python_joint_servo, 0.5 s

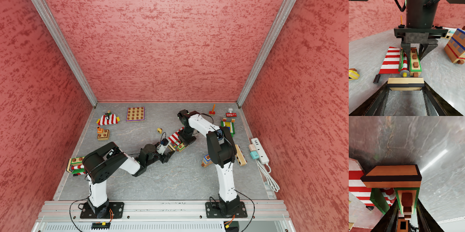R joints 24 124 96 -65 -9 74, 354 -112 32, -10 13 -99, -76 -65 -1, 31. L joints -44 111 34 56 5 2, 315 -23 51, 61 -71 -35, -76 -65 0, 63. Camera -122 -36 893, 63 -1 -77, -1 -100 1
right.servo_j([0.423, 2.156, 1.681, -1.130, -0.162, 1.296])
right.gripper.move(0.031)
left.servo_j([-0.776, 1.941, 0.597, 0.985, 0.087, 0.035])
left.gripper.move(0.063)

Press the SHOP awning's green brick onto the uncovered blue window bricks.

right.gripper.move(0.017)
left.servo_j([-0.810, 2.010, 0.618, 1.035, 0.057, 0.023])
left.gripper.move(0.050)
